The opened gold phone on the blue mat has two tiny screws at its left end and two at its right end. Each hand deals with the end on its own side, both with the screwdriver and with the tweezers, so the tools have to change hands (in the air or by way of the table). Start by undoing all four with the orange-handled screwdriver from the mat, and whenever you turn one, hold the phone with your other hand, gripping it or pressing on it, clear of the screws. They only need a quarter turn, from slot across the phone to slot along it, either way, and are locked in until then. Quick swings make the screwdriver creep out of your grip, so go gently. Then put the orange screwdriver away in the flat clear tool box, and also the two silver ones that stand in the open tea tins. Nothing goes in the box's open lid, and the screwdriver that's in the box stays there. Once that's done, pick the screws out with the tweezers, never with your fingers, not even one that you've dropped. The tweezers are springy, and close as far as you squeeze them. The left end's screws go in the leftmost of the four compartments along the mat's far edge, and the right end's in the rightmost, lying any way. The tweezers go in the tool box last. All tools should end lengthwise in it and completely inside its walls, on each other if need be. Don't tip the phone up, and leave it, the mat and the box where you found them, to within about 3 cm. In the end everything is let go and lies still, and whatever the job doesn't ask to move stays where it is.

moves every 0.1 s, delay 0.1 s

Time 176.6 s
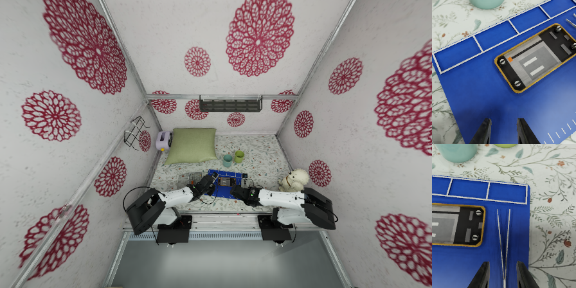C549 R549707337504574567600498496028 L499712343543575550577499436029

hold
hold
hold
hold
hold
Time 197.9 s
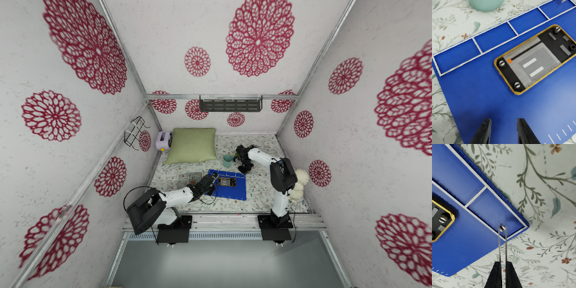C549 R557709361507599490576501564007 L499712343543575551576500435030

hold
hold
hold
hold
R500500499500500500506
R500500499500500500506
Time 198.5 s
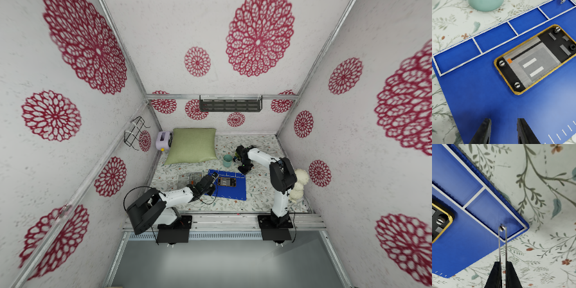C549 R558709362507599491577501564008 L499712343543575551576500435030

R500500499500500500505
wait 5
R500498500
R500497500
R498492499
R496487498
R486481492
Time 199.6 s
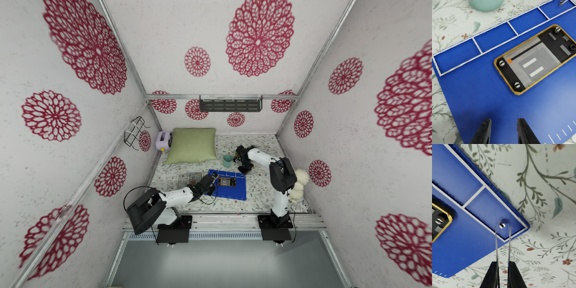C549 R558709361507599490577501564013 L499712343543575551576500435030

R475476487501502500500
R476478489
R475480487502503501500
R478482487501504502500
R478482489502505502500
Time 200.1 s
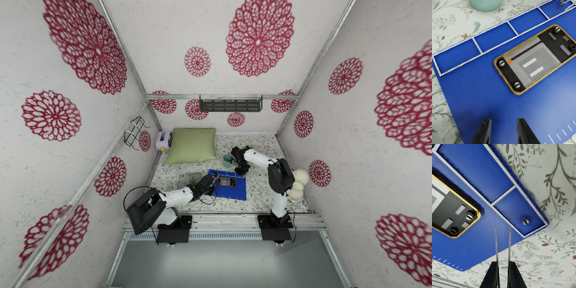C549 R551707357510599488576500565013 L499712343543575551576500435030

R478482490503504502500
R479483491503504503500
R486484495502504503500
R488486497502504503500
R488487497502504504500
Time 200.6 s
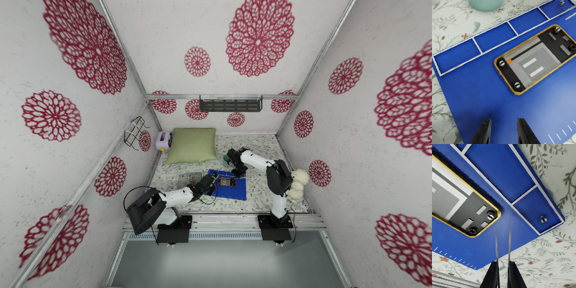C549 R546706353511599489577499564013 L499712343543575551576500435030

R486490496502503504500
R486490495502502504500
R489493498502502504500
R493495500502502504500
R495495501502502503500
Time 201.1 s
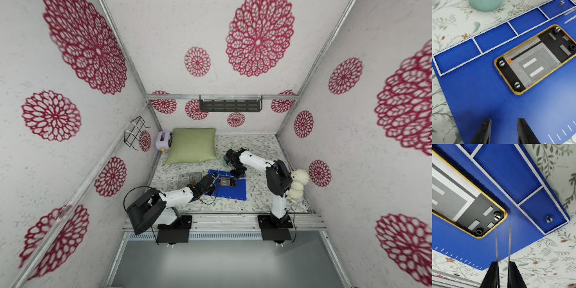C549 R544706352510599489578499562013 L499712343543575551576500435030

R496495500501502503500
R495494499501501503500
R495494499501501503500
R495494499501501503500
R496494499501501503500
R496494499
R497494499
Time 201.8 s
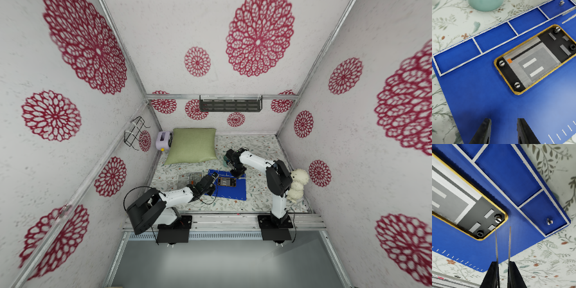C549 R543706353509599490578499562013 L499712343543575551576500435030

R498496499
R499498499
hold
hold
hold
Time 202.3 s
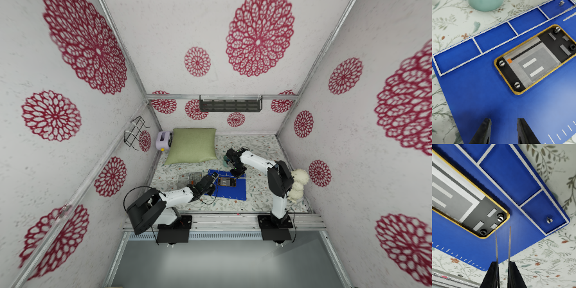C549 R543704352507599490579500561013 L499712343543575551576500435030

R500504499
R500507498
R499509498
R498509499
R497509500
R498509500
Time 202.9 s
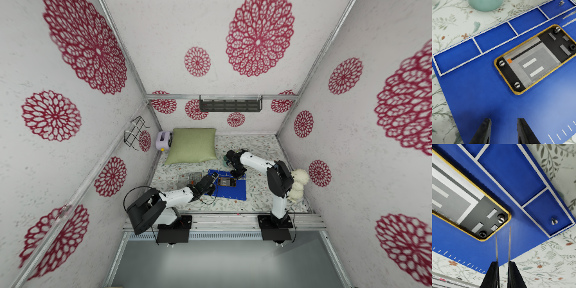C549 R543707351508599490579500561013 L499712343543575551576500435030

R498508500
R498508500
R498506501
R498505501
R499503501
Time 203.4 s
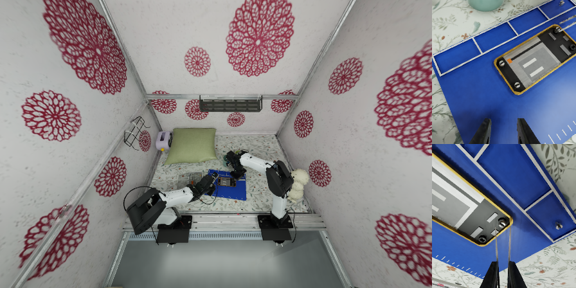C549 R543709351507599491579500561013 L499712343543575551576500435030

R499503500
R500503500
R500503500
R500503499
R500503499
R500503499
R500503500
R501503500
R501503500
R501503500
R501503500
R500502500
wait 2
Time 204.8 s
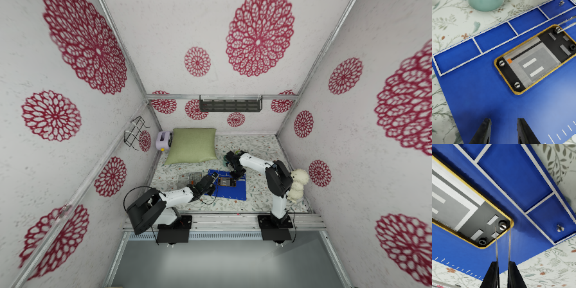C549 R543710351507599490579500561013 L499712343543575551576500435030

hold
hold
R500500500500500500494
R500500500500500500494
hold
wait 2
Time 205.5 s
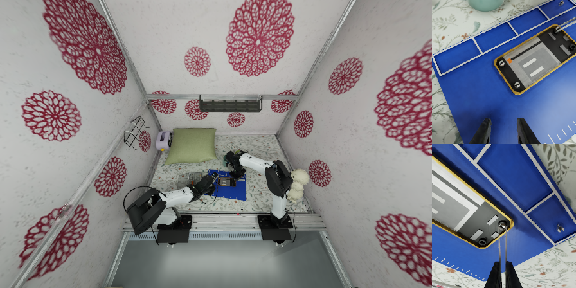C549 R543710351507599490579500561007 L499712343543575551576500435030

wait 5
R500498500
R500497500
R500494500
R500491500
R500489500
R500488501
R500489501
R500491501
R499492501
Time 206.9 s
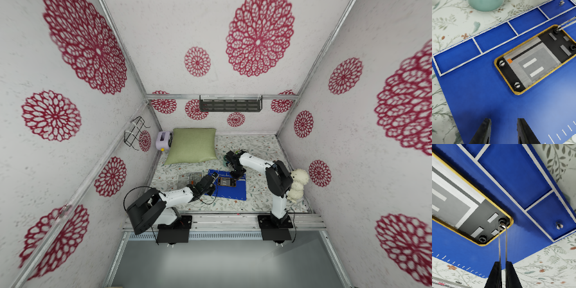C549 R543709351508599490579500561007 L499712343543575551576500435030

R499492502
R499493502
R499495501
R499496500
R499496501
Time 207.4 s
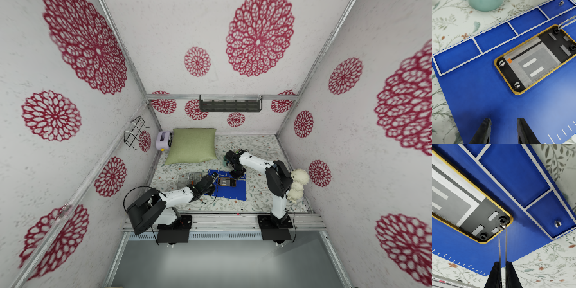C549 R543708351508599489579500561007 L499712343543575551576500435030

R499496501
R499497501
R500497501
R500498501
hold
